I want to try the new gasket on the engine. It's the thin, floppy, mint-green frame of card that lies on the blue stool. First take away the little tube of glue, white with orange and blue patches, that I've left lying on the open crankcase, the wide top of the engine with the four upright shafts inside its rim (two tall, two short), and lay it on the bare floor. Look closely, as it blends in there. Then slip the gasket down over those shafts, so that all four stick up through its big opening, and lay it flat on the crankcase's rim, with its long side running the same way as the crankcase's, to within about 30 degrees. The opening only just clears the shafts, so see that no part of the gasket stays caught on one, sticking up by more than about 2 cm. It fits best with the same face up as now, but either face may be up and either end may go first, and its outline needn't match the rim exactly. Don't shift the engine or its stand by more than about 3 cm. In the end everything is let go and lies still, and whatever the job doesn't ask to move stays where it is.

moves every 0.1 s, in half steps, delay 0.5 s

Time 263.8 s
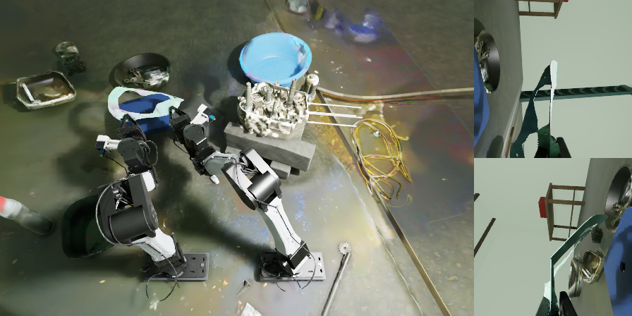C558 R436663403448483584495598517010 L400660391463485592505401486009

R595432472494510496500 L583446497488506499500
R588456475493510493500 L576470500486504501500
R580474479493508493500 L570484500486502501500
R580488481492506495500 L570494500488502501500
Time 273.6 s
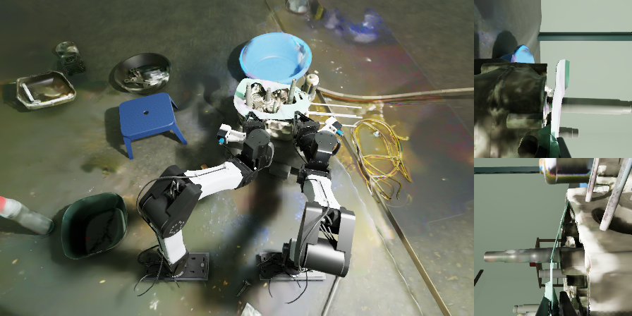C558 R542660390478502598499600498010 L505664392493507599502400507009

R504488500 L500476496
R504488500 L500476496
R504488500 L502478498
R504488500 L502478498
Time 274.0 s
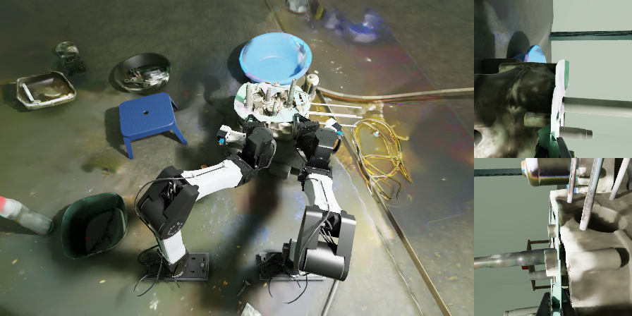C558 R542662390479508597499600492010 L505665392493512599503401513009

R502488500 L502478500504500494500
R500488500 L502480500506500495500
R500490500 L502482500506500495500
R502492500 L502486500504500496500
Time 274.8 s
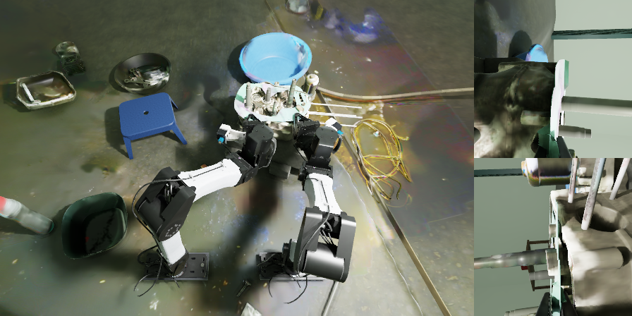C558 R542661390479509597499600491010 L505664392494514599503401514009

hold
hold
hold
hold
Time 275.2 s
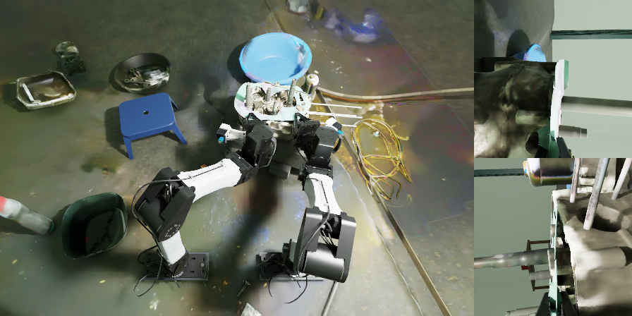C558 R542661390479508597499600491010 L505663392494513599502401513009

hold
hold
hold
R500498500500500500515 L500500500500500500516
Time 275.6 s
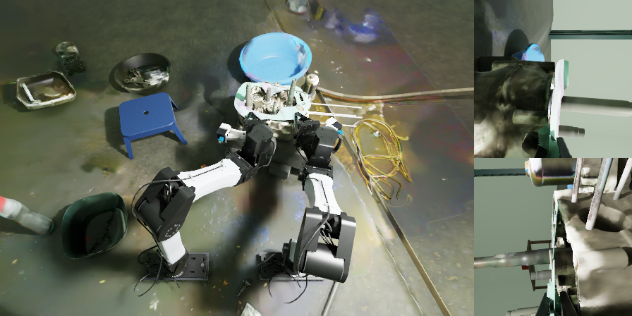C558 R542660390479508597499600492010 L505662392494512599501401513009

R500494500500500500515 L500500500500500500516
R504494480500500500511 L500502480500500500512
R507496460 L501502460
R511500443 L499500442
R510518435492498501500 L502508432
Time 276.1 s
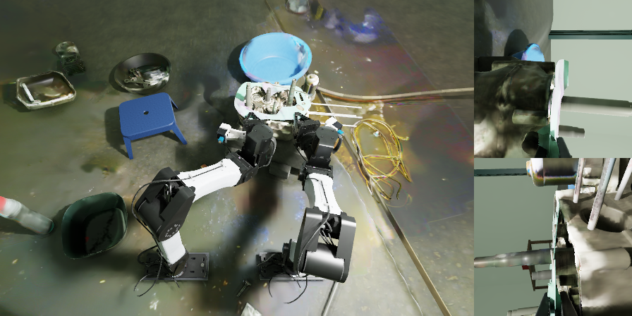C558 R542660390479507597499600492012 L505662392494512599501401513011

R508530434486496503510 L500512430496496504510
R505536438484494505510 L496518433494494505510
R503538444484494505506 L493522439491494507505
R498542458483494507500 L492528455491494509500
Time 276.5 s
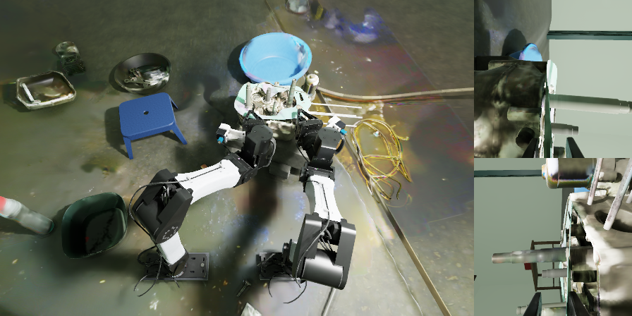C558 R544655387480503598500600497024 L505660389494511599500401511025

R495544465481494506506 L489532463491494509506
R494546473481494506506 L491536469491496511506
R498544476483494507500 L492538471491496511500
R498544478483496507500 L494532473491496509500
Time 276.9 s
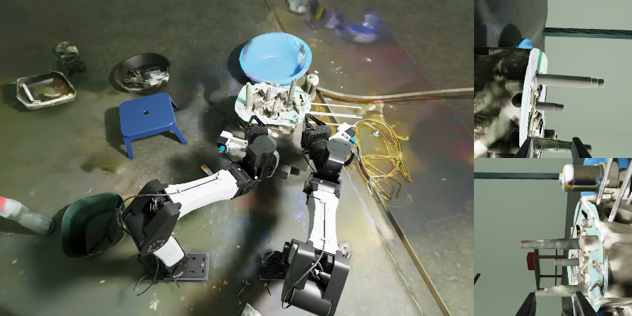C558 R547650377482500598501600500034 L507655378496508600498400508034

R498544482483496507500 L494532477491496509500
R496542482486496505500 L494532477491498509500
R498542482486496505500 L494530479493498509500
R499542484486496505500 L494530479493498509500
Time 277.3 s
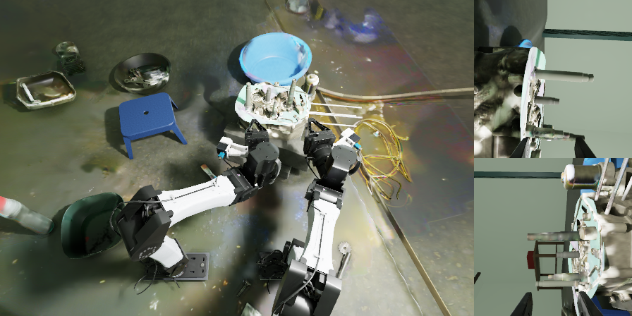C558 R548649371481501598501600500039 L507653373495509599498400508040

R497542490485496507500 L495534486493498509500
R496544496485496507500 L495538490491498511500
R494544499485496507500 L495540494491498511500
R496542500487496507500 L497538494493498509500
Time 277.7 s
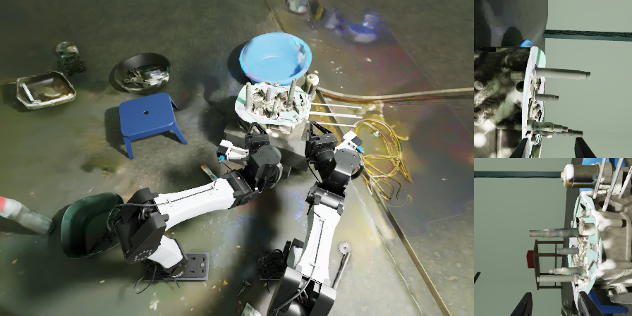C558 R548648367481501598501600499039 L507652369494509599497400509040

R498540500488498505500 L496536496493498509500
R498540500488498505500 L496536496493500509500
R498534502490498505500 L498530496493500507500
R498524502494498503500 L500522498496500506500
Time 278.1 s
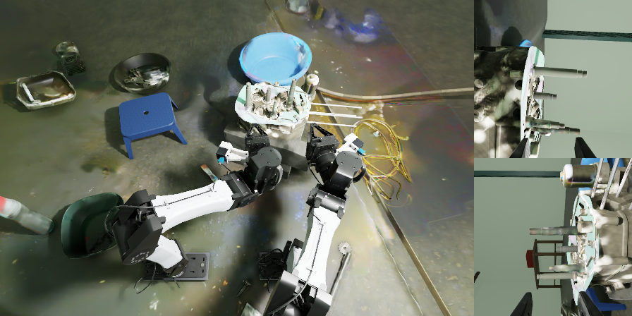C558 R548649366481502598501600498039 L506652368494509599497400509040

R500512502 L502512500
R500506502 L502508500
L500506500
L500504500
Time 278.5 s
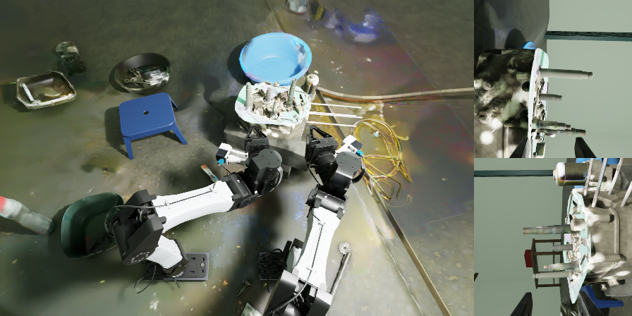C558 R548651366480505598500600495039 L506655367493511599500401511040

L502504500
hold
hold
hold
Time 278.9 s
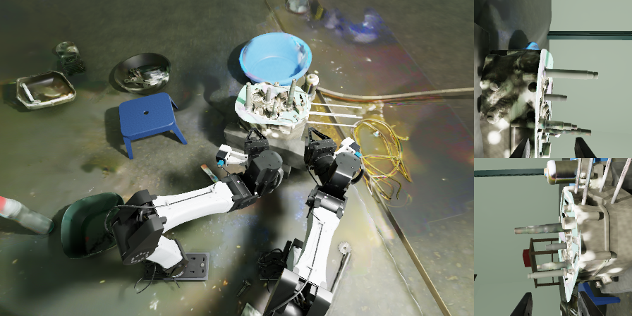C558 R548654366479507598498600493039 L506656367493512599501401512040

hold
hold
hold
hold
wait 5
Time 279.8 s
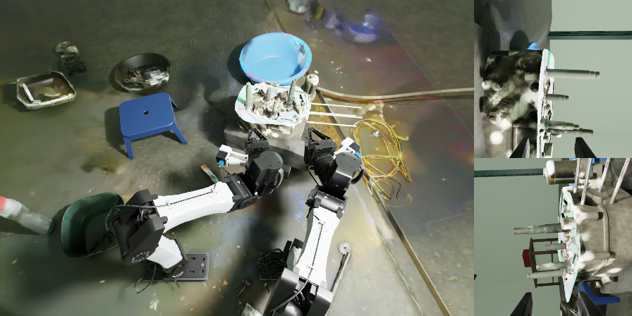C558 R548654366479507597498600492039 L506657367493512599502401512040

hold
hold
hold
hold
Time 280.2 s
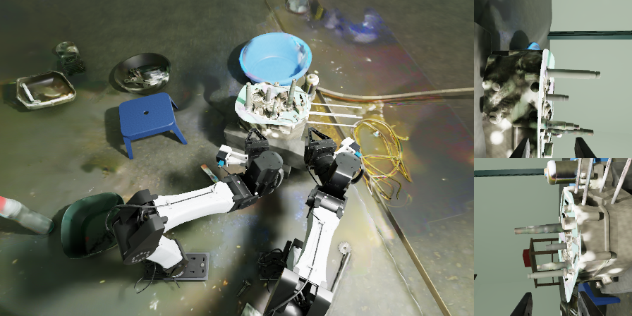C558 R548654366479507598499600493039 L506657367493512599502401512040

hold
hold
hold
hold
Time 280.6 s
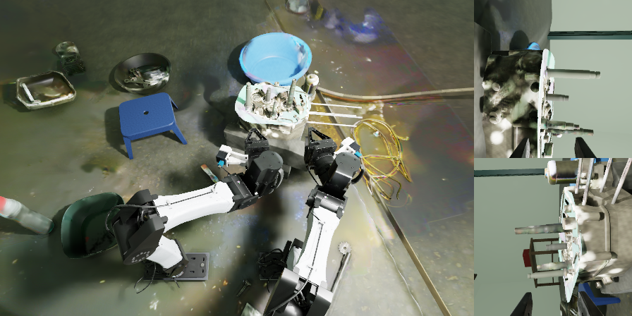C558 R548654366479507598499600493039 L506657367493512599502401512040

hold
hold
hold
hold
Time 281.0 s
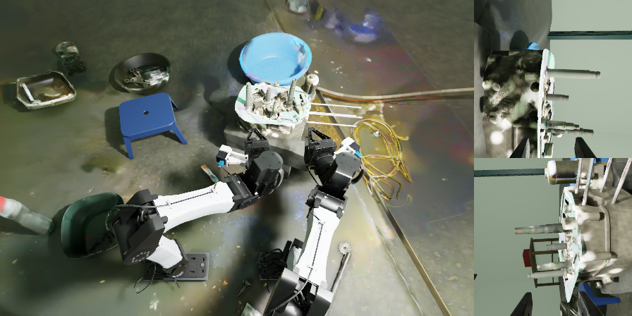C558 R548654366479507598499600493039 L506657367493512599502401512040

done
